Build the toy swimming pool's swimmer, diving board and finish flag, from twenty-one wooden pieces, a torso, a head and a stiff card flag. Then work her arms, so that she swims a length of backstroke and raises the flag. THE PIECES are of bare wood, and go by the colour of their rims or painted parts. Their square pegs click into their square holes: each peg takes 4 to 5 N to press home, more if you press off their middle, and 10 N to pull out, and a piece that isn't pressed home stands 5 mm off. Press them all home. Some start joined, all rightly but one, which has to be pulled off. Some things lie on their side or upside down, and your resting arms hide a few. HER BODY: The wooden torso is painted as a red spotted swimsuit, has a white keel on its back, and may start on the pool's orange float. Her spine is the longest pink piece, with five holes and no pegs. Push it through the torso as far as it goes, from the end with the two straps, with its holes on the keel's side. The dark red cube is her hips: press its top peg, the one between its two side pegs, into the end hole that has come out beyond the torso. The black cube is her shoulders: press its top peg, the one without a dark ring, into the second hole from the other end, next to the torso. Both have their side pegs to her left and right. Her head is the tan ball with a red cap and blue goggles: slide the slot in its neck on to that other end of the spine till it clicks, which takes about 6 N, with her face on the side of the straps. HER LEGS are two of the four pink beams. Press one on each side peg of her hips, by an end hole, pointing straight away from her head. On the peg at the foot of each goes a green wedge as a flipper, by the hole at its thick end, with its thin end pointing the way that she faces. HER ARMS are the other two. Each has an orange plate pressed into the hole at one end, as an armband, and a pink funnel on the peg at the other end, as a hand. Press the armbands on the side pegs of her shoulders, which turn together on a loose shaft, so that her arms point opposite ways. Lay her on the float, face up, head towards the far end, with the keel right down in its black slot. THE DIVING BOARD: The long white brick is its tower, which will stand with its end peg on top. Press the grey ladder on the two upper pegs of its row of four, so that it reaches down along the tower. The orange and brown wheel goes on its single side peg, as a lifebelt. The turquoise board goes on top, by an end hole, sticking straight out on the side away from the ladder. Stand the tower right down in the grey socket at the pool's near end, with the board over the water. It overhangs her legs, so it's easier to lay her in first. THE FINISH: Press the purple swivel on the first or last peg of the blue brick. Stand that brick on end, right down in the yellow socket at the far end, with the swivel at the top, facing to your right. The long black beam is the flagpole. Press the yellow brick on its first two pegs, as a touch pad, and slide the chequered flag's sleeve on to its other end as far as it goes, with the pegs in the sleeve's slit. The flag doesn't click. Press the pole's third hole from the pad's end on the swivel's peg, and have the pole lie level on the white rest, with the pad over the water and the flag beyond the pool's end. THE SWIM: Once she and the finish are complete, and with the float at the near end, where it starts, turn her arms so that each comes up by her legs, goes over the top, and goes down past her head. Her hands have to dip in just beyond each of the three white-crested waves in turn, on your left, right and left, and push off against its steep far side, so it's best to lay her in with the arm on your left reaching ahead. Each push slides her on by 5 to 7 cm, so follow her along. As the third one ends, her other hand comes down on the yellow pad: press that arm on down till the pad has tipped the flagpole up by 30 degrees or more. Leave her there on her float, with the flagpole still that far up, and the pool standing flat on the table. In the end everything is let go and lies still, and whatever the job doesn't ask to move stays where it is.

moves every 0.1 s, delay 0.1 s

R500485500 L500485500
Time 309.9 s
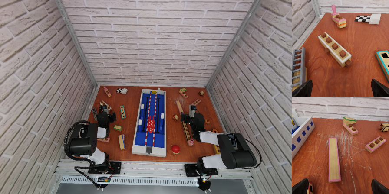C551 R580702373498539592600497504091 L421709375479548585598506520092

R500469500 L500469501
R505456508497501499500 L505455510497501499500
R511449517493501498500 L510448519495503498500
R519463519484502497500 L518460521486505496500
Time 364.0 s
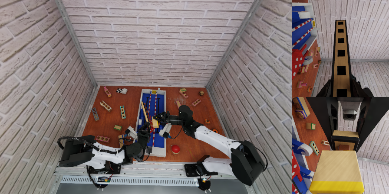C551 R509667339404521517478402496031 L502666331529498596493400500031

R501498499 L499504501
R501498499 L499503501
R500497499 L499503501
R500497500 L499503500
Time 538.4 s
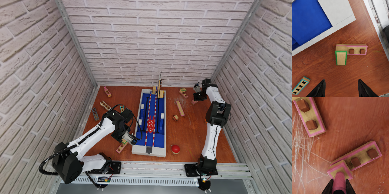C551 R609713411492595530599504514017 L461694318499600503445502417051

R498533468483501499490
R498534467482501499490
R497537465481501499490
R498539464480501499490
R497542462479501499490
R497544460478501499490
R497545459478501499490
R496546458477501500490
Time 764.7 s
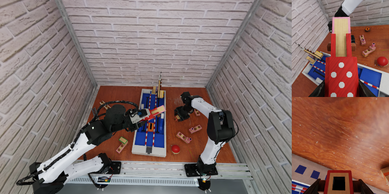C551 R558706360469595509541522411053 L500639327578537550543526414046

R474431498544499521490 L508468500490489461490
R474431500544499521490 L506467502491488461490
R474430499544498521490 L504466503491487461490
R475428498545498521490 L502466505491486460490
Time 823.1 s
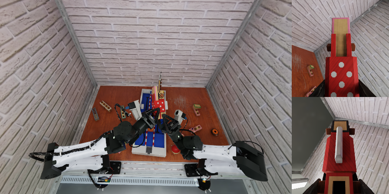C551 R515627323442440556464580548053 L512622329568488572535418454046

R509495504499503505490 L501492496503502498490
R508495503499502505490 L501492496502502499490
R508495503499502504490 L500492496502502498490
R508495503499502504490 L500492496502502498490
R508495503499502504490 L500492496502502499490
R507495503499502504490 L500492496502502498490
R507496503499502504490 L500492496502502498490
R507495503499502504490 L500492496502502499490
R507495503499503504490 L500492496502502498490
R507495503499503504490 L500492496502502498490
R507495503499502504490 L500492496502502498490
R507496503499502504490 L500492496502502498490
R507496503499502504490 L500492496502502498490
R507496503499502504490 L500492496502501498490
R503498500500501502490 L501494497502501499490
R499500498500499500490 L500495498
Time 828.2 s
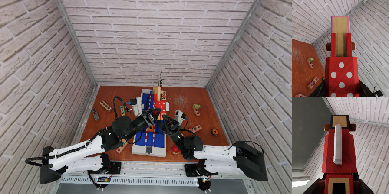C551 R515627322442439554463579549053 L513622329577496563535420452046

R490507496501496496490
R490507496501496496490
R490507496501496495490
R490507495501496495490
R496503499500499498490 L501502499499500500490
R502499502500502500490 L501505499499501502490
R502499502 L501505499
R501499502 L501505499
R501499502500502500518 L502505499
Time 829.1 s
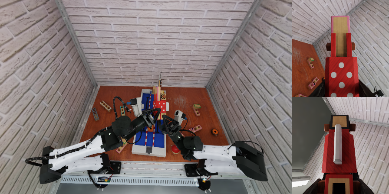C551 R515627322442439554463579549053 L513622329577496563535420452046

R501499502500502500518 L501505499
R501499502500502500516 L501505499
R503499504 L502507498499501503490
R503500505500503500500 L502509498498501504490
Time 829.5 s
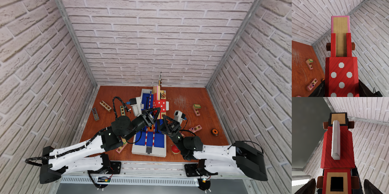C551 R514627321441439553462579549070 L513621329577494564534420451046

R503499505499503500500 L502510498498502504490
R513509496499503500500 L503510498498502504490
R522519489499503500500 L503510497498502504490
R525517488499504501500 L503510497498502504490
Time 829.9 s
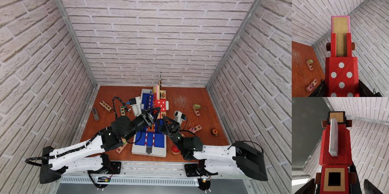C551 R515631319438442552464581547070 L513621329576493565534419452046

R526505494500506503500 L503511497498502504490
R524493501499507505500 L504511497498503504490
R523493505498508504500 L504511497498503504490
R523494513494510500500 L504511497498503505490
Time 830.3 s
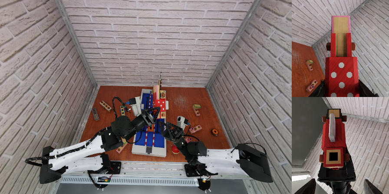C551 R520633316439441552463580547070 L513620329576493565534419451046

R523498521490511495500 L504512497498502505490
R524502528485513491500 L503512497498502505490
R524505534482513489500 L503512498498502505490
R522511538479514486500 L504512497498503505490
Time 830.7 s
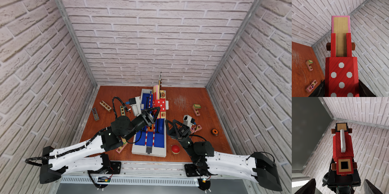C551 R528629319441446560468584544070 L513620329576493565534419451046

R522517540476514484500 L504512497498503505490
R525523543473515482500 L504512497498503505490
R529526544471515481500 L504512497498502505490
R534531547468516479486 L503512497498502505490
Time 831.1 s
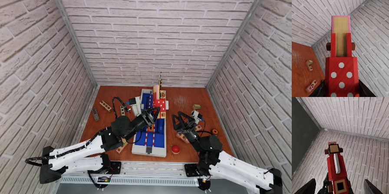C551 R537630330446467577485594529070 L513620329576493565534419451046

R538536546466516478486 L503512498498502505490
R542540545464516478492 L504512497498503505490
R542545545463516478500 L504512497498503505490
R543549544462516478500 L504512497498502505490
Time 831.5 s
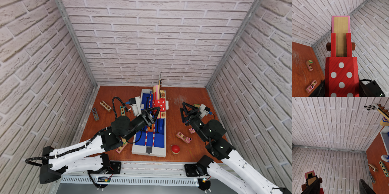C551 R550638347460505591508600498056 L513620329576493565534419451046

R545548541464516479500 L503512497498502505490
R548546539466516479500 L503512498498502505490
R550543537468516479500 L504512497498503505490
R551542537469517478500 L504512497498503505490
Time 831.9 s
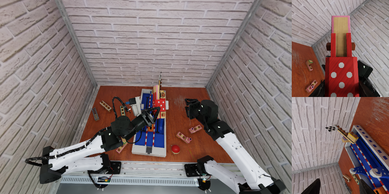C551 R563655362480549585523586455056 L513620329576493565534419451046

R553539538471517477500 L504512497498503505490
R557542538471518475500 L504512497498502505490
R561545538471519474500 L503512497498502505490
R563547537471520473500 L503512498498502505490
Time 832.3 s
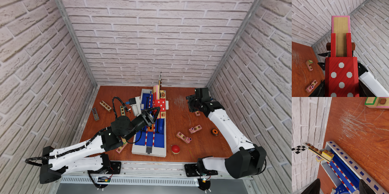C551 R575671377501577564528561426056 L513620329576493565534419451046

R564547536471519472500 L504512497498503505490
R563547532472519472500 L504512497498503505490
R562547529473518472500 L504512497498503505490
R556541520476516475500 L504512497498502505490
